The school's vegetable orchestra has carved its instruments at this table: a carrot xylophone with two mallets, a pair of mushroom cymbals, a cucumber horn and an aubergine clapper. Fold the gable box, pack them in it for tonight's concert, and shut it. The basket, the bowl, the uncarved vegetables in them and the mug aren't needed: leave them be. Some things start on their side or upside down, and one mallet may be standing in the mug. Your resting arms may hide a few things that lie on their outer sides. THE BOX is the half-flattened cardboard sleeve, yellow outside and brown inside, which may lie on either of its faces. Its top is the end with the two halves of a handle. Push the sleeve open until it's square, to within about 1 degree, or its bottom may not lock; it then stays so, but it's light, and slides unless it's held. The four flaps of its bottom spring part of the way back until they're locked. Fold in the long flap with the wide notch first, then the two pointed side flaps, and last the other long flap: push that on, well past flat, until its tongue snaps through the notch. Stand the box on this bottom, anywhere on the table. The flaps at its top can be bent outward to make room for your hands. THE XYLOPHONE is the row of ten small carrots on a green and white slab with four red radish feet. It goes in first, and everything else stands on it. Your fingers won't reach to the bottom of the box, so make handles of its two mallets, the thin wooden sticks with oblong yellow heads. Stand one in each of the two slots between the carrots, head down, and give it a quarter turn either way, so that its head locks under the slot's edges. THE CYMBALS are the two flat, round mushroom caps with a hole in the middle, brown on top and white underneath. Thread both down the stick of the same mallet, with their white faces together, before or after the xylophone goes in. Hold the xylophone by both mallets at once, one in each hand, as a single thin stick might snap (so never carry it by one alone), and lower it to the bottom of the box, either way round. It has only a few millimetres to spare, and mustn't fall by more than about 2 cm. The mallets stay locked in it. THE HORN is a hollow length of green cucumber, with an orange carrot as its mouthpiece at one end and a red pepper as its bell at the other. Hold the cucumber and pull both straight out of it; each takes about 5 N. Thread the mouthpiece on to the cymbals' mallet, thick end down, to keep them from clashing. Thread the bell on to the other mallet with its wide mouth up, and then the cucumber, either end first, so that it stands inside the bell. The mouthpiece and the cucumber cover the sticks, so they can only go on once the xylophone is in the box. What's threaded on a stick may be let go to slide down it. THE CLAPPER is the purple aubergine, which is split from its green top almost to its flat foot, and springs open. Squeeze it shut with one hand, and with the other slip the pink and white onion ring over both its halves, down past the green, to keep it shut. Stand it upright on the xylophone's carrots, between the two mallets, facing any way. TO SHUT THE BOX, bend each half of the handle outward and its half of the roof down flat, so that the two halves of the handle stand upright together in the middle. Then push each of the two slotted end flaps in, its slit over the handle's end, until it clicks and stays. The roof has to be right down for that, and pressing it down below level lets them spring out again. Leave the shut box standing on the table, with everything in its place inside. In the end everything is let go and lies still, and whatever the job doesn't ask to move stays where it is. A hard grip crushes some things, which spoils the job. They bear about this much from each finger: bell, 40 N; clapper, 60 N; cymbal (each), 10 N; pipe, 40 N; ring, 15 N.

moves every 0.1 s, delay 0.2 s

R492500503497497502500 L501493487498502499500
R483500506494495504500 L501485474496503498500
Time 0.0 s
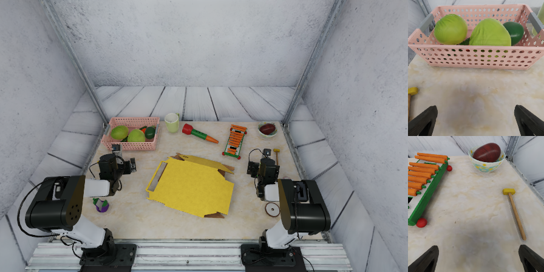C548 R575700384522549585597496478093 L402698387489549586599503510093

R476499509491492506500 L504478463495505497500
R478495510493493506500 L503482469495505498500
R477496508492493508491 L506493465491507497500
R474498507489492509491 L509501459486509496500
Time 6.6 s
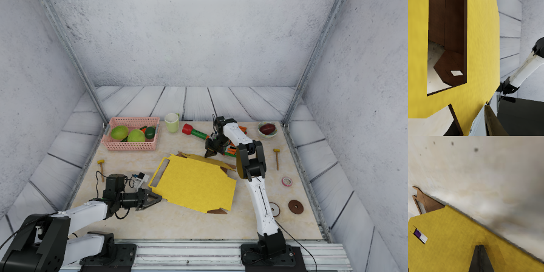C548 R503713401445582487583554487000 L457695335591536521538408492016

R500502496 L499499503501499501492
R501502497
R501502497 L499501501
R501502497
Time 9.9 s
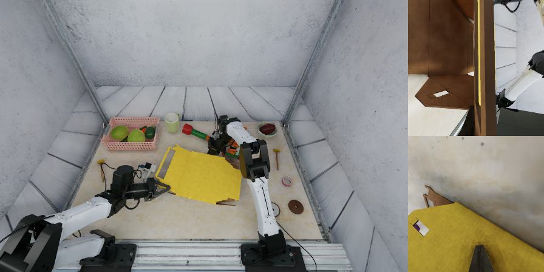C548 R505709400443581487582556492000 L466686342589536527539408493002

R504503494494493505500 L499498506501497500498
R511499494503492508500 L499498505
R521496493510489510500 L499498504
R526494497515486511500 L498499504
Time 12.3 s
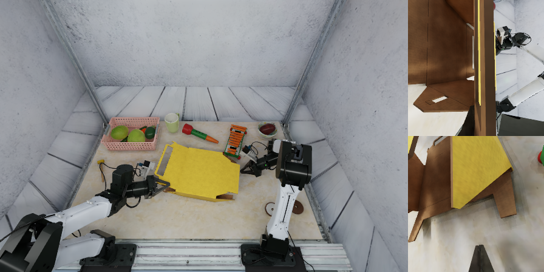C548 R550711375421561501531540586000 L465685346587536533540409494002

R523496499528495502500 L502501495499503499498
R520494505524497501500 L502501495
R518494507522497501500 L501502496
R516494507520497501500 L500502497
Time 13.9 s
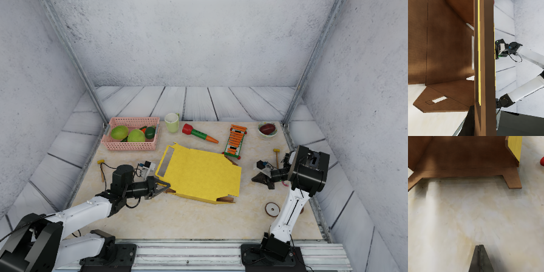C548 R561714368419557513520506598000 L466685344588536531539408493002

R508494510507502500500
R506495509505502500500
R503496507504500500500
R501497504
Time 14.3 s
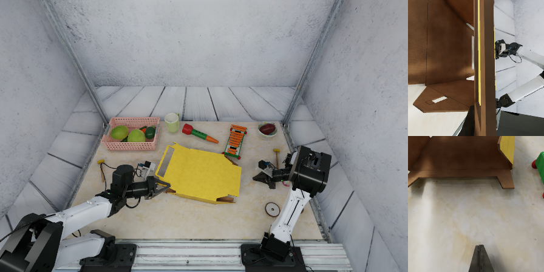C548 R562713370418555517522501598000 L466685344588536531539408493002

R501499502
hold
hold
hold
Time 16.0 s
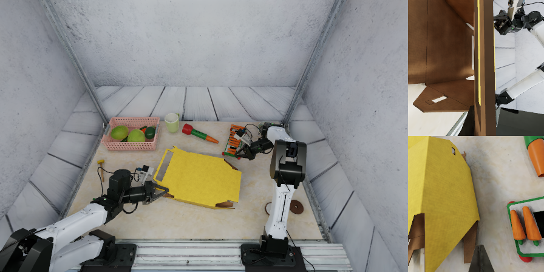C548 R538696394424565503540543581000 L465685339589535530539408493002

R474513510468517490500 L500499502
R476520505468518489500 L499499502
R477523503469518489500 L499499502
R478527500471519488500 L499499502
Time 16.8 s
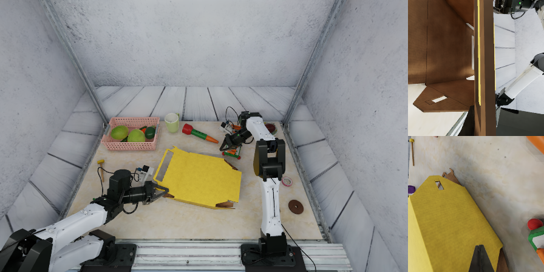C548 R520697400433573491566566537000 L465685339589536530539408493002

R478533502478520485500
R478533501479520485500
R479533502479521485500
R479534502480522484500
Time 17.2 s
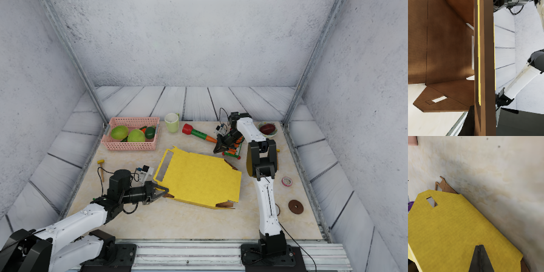C548 R512701399438577486576563512000 L465685339589536530539408493002

R480534502481522484500
R487529501486516487500
R495524501491511490500
R501522498494507492500
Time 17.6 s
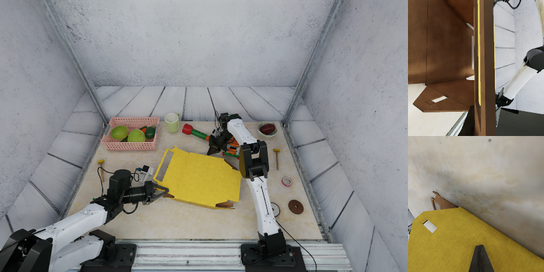C548 R504706400443581484582556489000 L465685339589536530539408493002

R502522495496504494500
R502523493497503494500
R502519493500502495500
R499509497503500497500 L499499503
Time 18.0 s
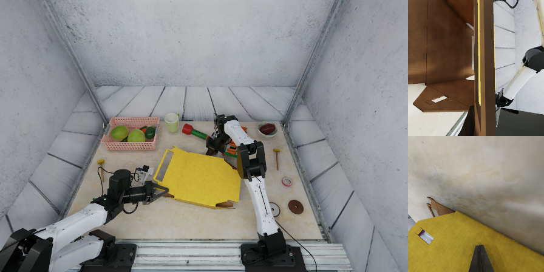C548 R504711397445581479584551480000 L465685339589536530539408493002

R497500499504498499500 L499498505
R497500496502497500500 L499498505
R496503493501495501500 L500498504
R496503489500494501500 L499499504
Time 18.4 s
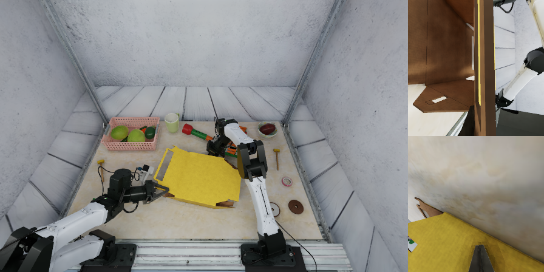C548 R505712396445581480584551480000 L465685340589536530539408493002

R495504486498494502500 L500499505
R495504484497494502500 L500500505
R495504481495493503500 L499500504
R494505478493493503500 L499500504
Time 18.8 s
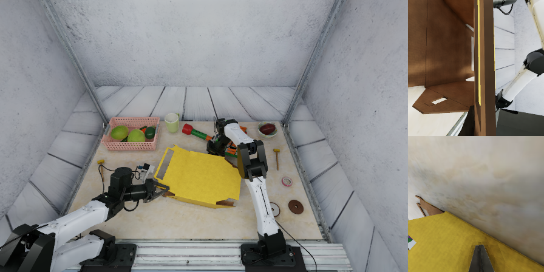C548 R505712396444581481583553485000 L466684341589536530539408494002

R494505475492493503500 L499500504
R494505476491494502500 L499501504
R494506477491496501500 L499501502
R494507478491497500500 L498501501
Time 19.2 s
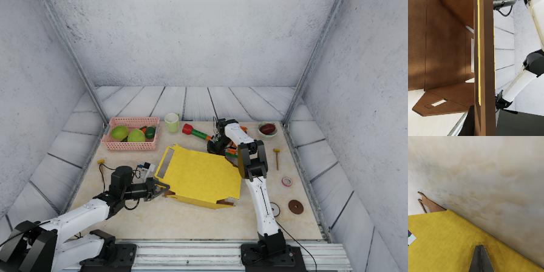C548 R504712395443580479582556489000 L466684342589535529539408493002

R494507479491497500500 L498501501
R494507479491497500500 L498501501
R494507480491497500500 L498501501
R495508482492497499500
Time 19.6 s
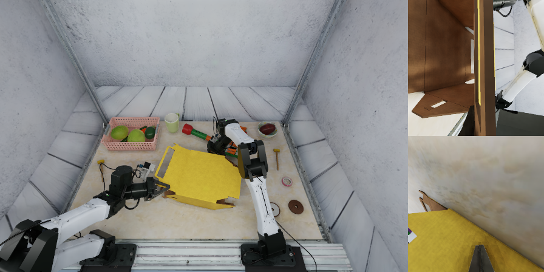C548 R504712394443579478582556489000 L466684342589535529539408493002

R495508485494498499500
R496509490496498499500
R499508495
R499506498 L499501502
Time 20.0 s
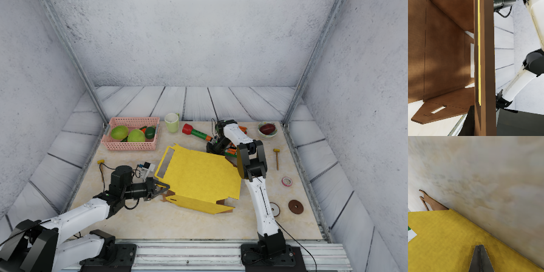C548 R503712390443578473582556488000 L466684342589535528539408492002

R499505499 L499501502
R499504499 L499501503
R500502500 L499501503
R500501501 L499501503
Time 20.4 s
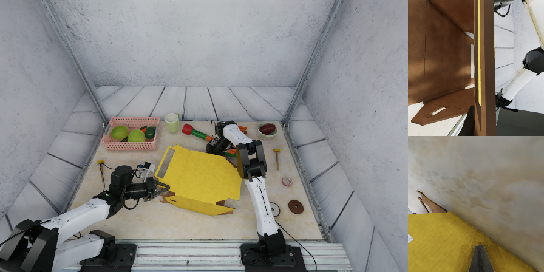C548 R503713390443577471582556487000 L466684342589535528538408492002

L499501503
L499501503
L499500503
R500501500 L499501503
L499501503
R499501499 L499501503
L499501503
L499501502
L499500503
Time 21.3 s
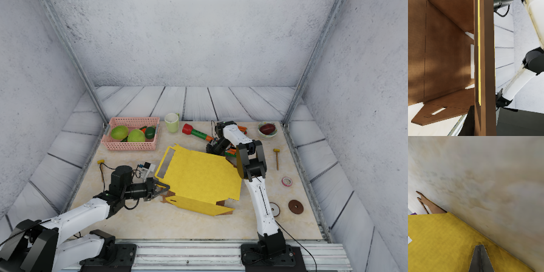C548 R503713390443577471582556487000 L466684342589535528538408492002

R502496505 L499502502
R505493511500501499500 L499503502
R507490515502500500500 L499504502
R511486518504500501500 L499505501
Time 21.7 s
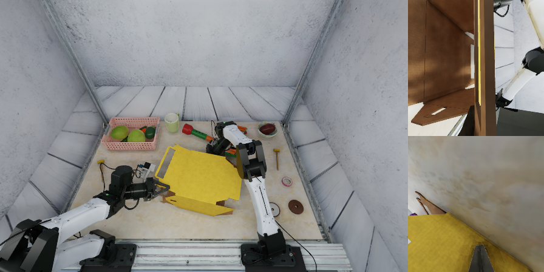C548 R503714390444577470582555487000 L466684342589535528538408492002

R519481517509497505500 L499505499
R527477516514494508500 L499505498
R534474514519491511500 L499505498
R540469514523490513500 L499505498
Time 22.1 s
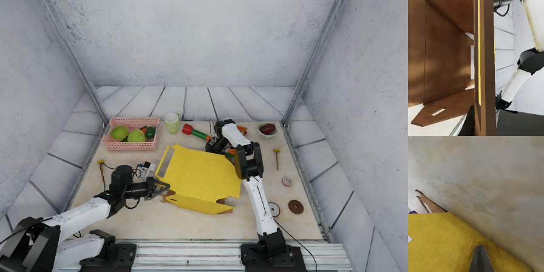C548 R503713391443576468581558492000 L466684343589535529538408492002

R540461518529488514500 L499505498
R537457521533487516500 L498505498
R536457522536487516500 L498505498
R536460521536487515500 L499505498
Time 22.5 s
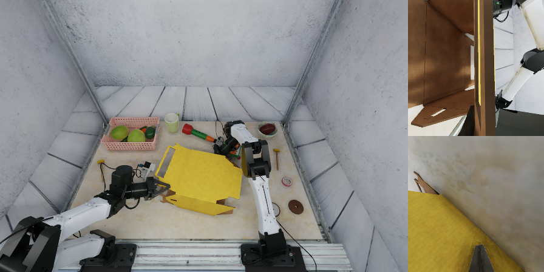C548 R514710389438572469574567506000 L466684343589534529538408492002

R536462519537487514500 L499505498
R538465520538488512500 L499505498
R540470516538489512500 L499504496
R541473515539490511500 L500504495
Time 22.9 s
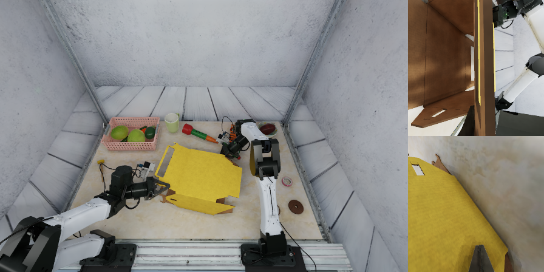C548 R521704389432568475562573530000 L466684344589534531538408492002

R543479511541490510500 L500504495
R544484507542490509500 L500504495
R545490504542491508500 L500504495
R545494503543492507500 L500504495
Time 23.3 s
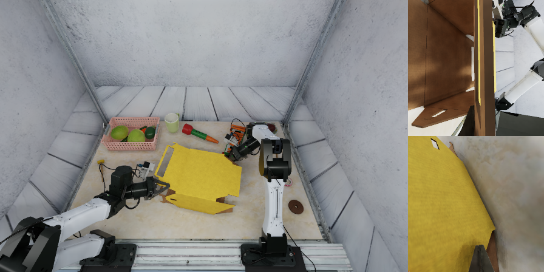C548 R531703384426565482548570552000 L466684344588534532538408492002

R536492509537494504500 L500504495
R536493509538495503500 L501503495
R538495508539495502500 L501503496
R534494507534496501500 L501503496
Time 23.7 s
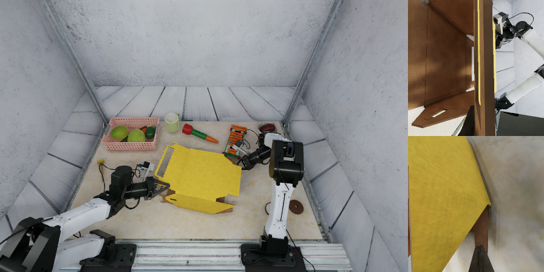C548 R540706378422562490538560570000 L466684344588534532539408492002

R539495507535497500500 L501503496
R541497504537496500500 L501503496
R535495504532498499500 L501503496
R538496505533498498500 L501504496
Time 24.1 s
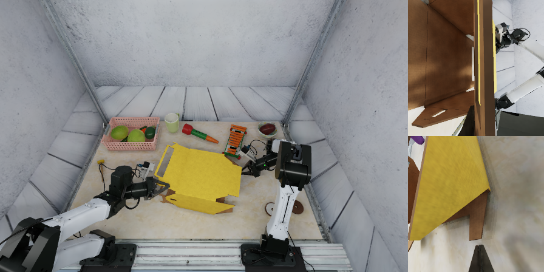C548 R547709372419559497531547583000 L466684344588534532539408492002

R536496506533498497500 L501503496
R535497503532498497500 L501503496
R531494508527500497500 L501503496
R528493510525500496500 L501503496
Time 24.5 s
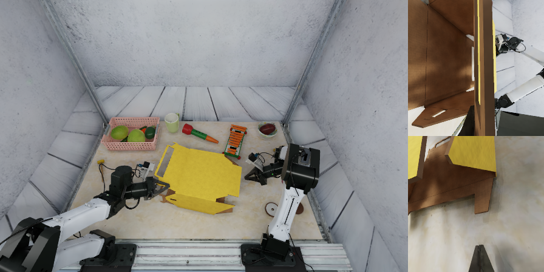C548 R553712367417556504526532591000 L466684344588534532539408492002

R526493510523500495500 L501503496
R526494508521501495500 L501503496
R527494508519502495500 L501504496
R526493509518503495500 L501503496
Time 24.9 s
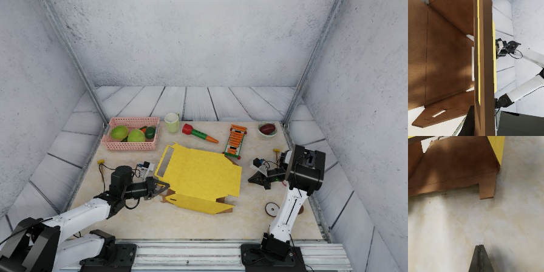C548 R556713365417555508523520595000 L466684344588534532539408492002

R525493509517503495500 L501503496
R524493509517503495500 L501503496
R524493509517503495500 L501503496
R523493510515503495500 L501504496
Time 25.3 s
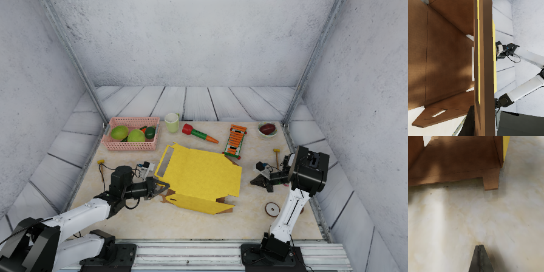C548 R559714364417554511522513597000 L466684344588534532539408492002

R521492511513503495500 L501503496
R519492513511504495500 L501503496
R518492513510504496500 L501504496
R518492513509505496500 L501504496
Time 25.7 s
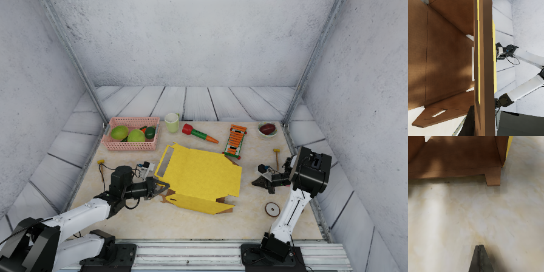C548 R560714363416553513520508598000 L466684344588534532539408492002

R518492513509505496500 L501503496
R516492512508504496500 L501504496
R510493509506502497500 L501503496
R505496506503501498500 L501504496
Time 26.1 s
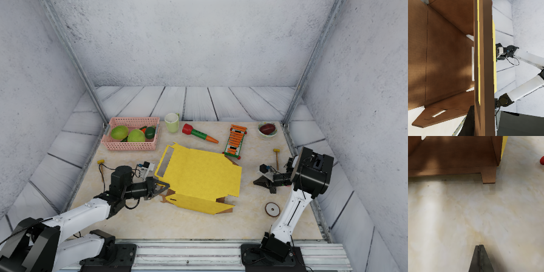C548 R563713365418554518524503597000 L466684344588534532539408492002

R502499503 L501504496
R501500502 L501503496
L501504496
L501504496
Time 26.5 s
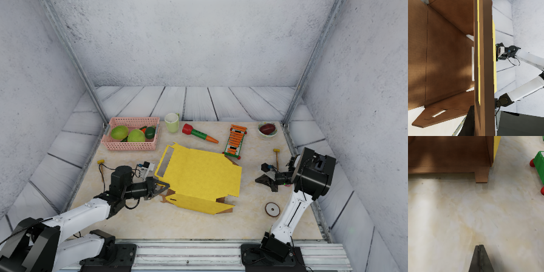C548 R564713366419555521524499597000 L466684344588534532539408492002

L501503496
L501503496
L501504496
L501504494
L502504492
L501504491
L501504491
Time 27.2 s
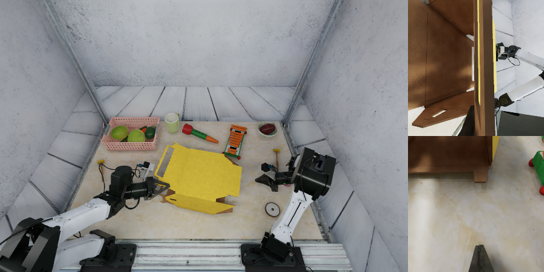C548 R565712367419555521524499597000 L465684343588534532539408491002

L501504492497501501498
L501504491496501501498
L501504492496501500498
L502504493496501500498
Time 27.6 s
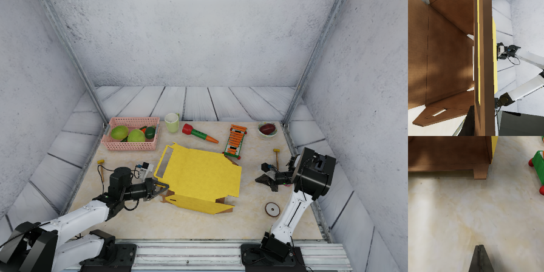C548 R565712367419555521525499597000 L465684342588534533539409490002

L503504494496502500498
L503504494496502500498
L503504494496502500498
L502504494496501500498
L502504494496501500498
L502505494496501500498
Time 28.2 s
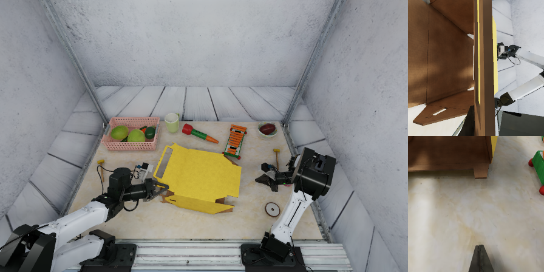C548 R565712367419555521525499597000 L465684342588534533539409490002

L502505495496501500498
L501504497496501500498
L500504497496500500498
L500504497496500500498
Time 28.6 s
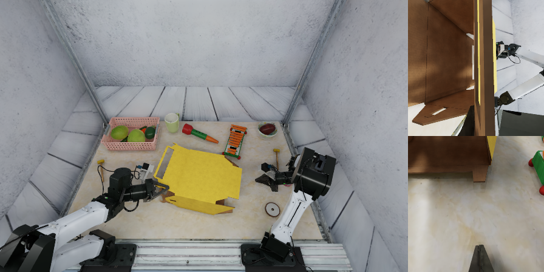C548 R565712367419555521525499597000 L465684341588534532539409489002

L500504497496500500498
L500504497496500500498
L500504497496500500498
L500505497496500500498
L500504497496500500498
L500505497496500500498
L500504497496500500498
L500504497496500500498
L500504496496500500498
L500505495496500500498
L499505495496500500498
L499504495496500500498
L499505495496500500498
L499504496496500500498
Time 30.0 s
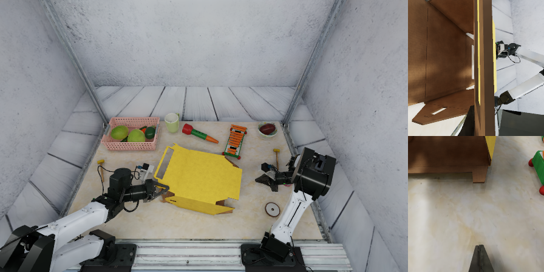C548 R565712367419555521525499597000 L465684341588534532539409489002

L500504496497500500498
L500504497496500500498
L500505497496500500498
L500505497496500500498
L500505497496500500498
L500504497497500500498
L500504497496500500498
L500505497496500500498
L500504497497500500498
L499504497497500500498
L499505497496500500498
L499505497496500500498
R497500500494504502500 L499504499497500500498
R493500501487508503500 L498505501497499500498
R491500502481512505500 L499504500497499500498
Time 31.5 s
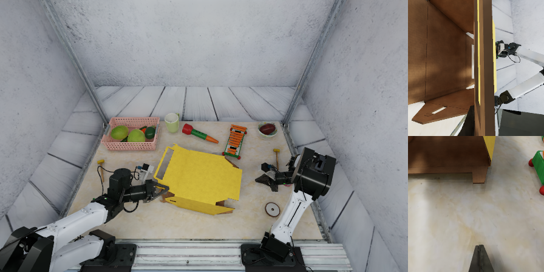C548 R565712367419555521525500597000 L465684340588534531539409490002

R489501502478514505500 L499503500497500499498
R489502502477516506500 L499502500
R489503502477517506500 L499502500
R489503503477517507500
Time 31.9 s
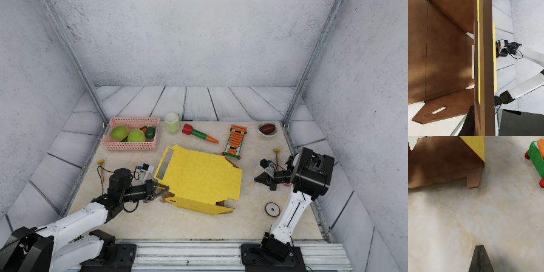C548 R562712367419556520536520591000 L465684340588534531539409490002

R489503504477517507500
R489502504477517507500
R489502504477517507500
R489501504477517507500
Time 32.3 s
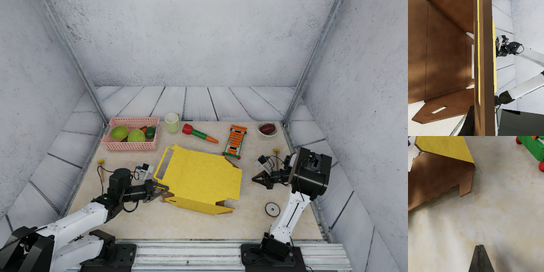C548 R560712368420557519548542577000 L465684341589534531539408490002

R489501504477517508500
R489501504478518508500
R488501504478518508500
R488500505478518508500
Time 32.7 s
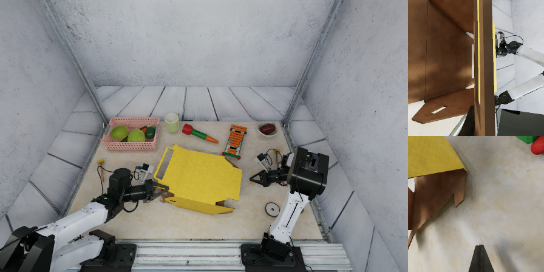C548 R557713368420557518556561557000 L465684340589534531539408490002

R488500506479517508500
R489500506479517508500
R489500505479517508500
R488501506479517508500
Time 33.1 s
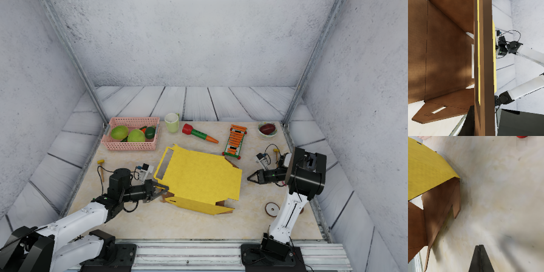C548 R554713368420557518560574531000 L465684340589534531539408490002

R488503506479517508500
R488509506479517508500
R489515506479517508500
R492514505486512506500
